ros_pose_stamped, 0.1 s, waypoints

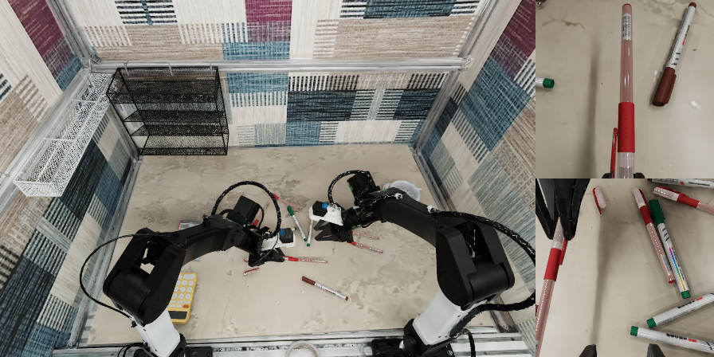R 304 -99 102, 1 73 -68, 100 -5 -4, 31. L 249 22 69, -9 -71 -69, -99 10 3, 12. Camera -113 56 880, 63 -1 -78, -3 -100 -1
right_pose: {position: {x: 0.3042, y: -0.0986, z: 0.1024}, orientation: {x: -0.668, y: -0.627, z: -0.278, w: 0.288}}
right_gripper: {position: 0.0306}
left_pose: {position: {x: 0.2487, y: 0.0216, z: 0.0688}, orientation: {x: 0.622, y: -0.678, z: 0.251, w: 0.299}}
left_gripper: {position: 0.0123}

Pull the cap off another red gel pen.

right_pose: {position: {x: 0.2979, y: -0.0907, z: 0.1085}, orientation: {x: -0.658, y: -0.635, z: -0.286, w: 0.286}}
right_gripper: {position: 0.0307}
left_pose: {position: {x: 0.2805, y: 0.0213, z: 0.0814}, orientation: {x: 0.637, y: -0.657, z: 0.278, w: 0.291}}
left_gripper: {position: 0.0000}
